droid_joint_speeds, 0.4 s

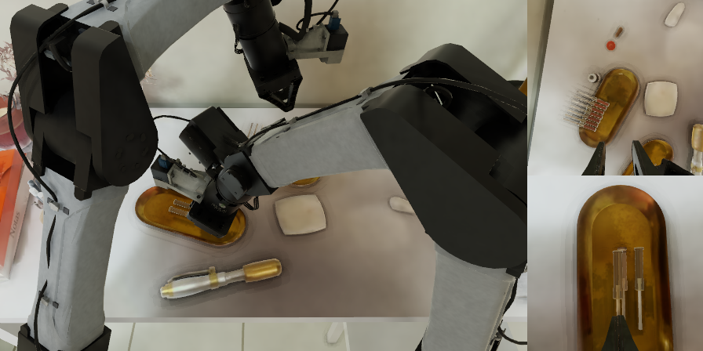R joints 48 107 60 -15 -9 -20, 261 103 31, 19 45 -87, 94 -35 3, 2. L joints -30 124 127 -79 14 45, 384 -38 186, 7 -32 -94, -97 -23 0, 25. Camera -81 -2 573, 62 0 -78, 0 -100 0

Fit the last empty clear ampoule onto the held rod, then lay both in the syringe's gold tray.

[0.00, 0.00, 0.01, -0.01, 0.01, 0.00, 1.00, 0.00, 0.00, 0.00, 0.00, 0.00, 0.00, 0.72]
